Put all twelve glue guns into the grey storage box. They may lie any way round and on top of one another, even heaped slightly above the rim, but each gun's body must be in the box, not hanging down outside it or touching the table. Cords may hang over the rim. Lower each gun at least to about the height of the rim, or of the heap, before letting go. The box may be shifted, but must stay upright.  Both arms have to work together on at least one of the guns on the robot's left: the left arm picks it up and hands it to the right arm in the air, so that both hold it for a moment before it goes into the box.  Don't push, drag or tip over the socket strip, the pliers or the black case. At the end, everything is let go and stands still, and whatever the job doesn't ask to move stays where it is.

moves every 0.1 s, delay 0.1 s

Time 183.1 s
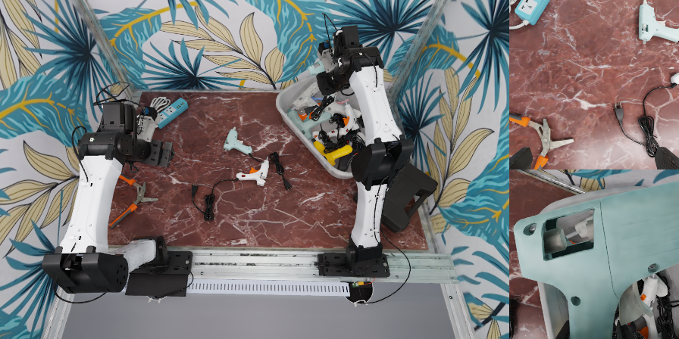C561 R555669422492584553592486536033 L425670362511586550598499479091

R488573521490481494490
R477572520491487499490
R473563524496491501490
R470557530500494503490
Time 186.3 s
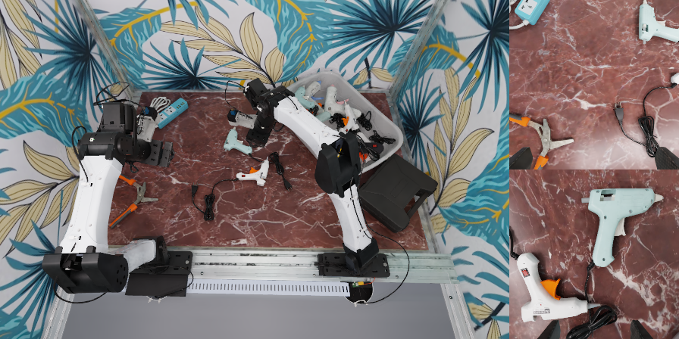C561 R493702388474596514528494596054 L425670362511586550598499479091

R482511446496482500500
R487502461498486502500
R492490482501492505500
R497483493502496505500
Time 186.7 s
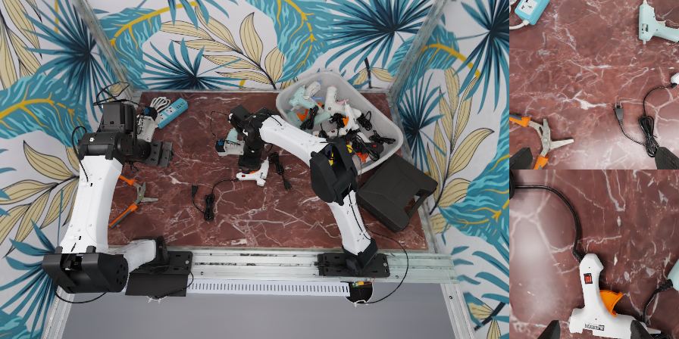C561 R487712371478597502510501599054 L425670362511586550598499479091

R499481498502498505500
R500481497501498504500
R501482496501498504500
R502483496500498503500
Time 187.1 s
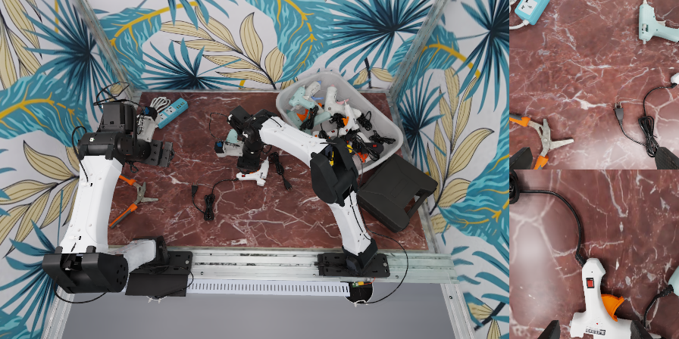C561 R486711371476597503509500600054 L425670362511586550598499479091

R502485496500498503500
R502491497
R502498498
R503502499
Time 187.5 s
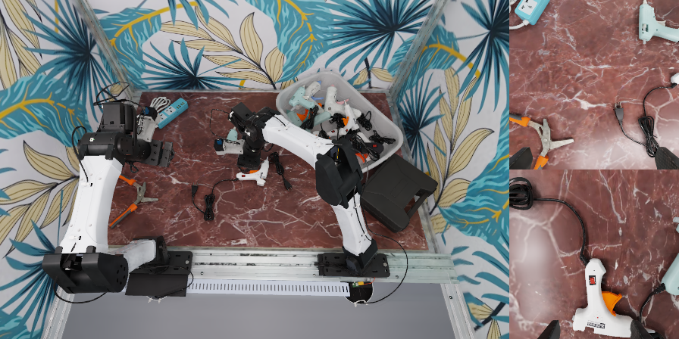C561 R486707370472596503507498600054 L425670362511586550598499479091

R502502499
R501502500
R500502501
R500502501
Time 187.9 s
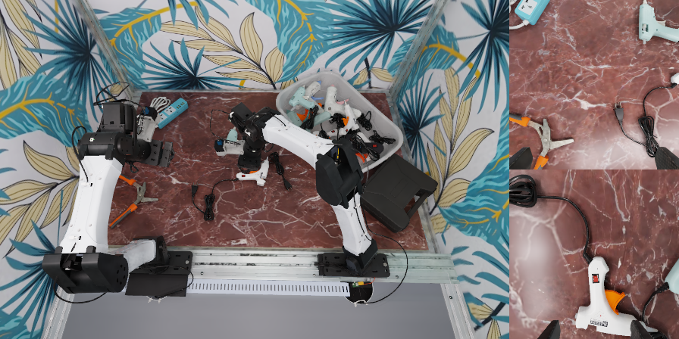C561 R486707369473596502506500600054 L425670362511586550598499479091

R500502501
R499502501
R500502501
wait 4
R499515501500499495500
R498528501500498491500
R498544502500497486500
R499555500500496483500
R498550498500496486500
